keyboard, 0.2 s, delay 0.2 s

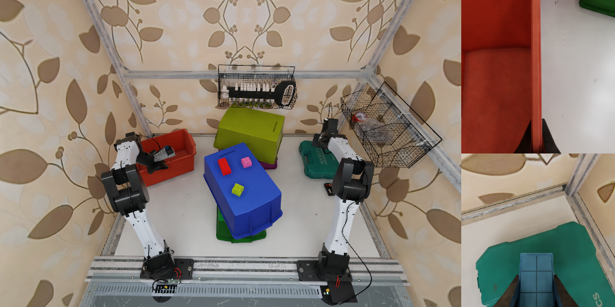R 482 779 732, 24 74 63, 94 -1 -35, 31. L -324 765 564, 45 85 27, 40 8 -91, 8. Camera 888, -1 76 65, 100 1 0

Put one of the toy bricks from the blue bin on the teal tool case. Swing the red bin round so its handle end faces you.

R> d1 f7 w1 x31 L> a8 f4 s4 e2 x8
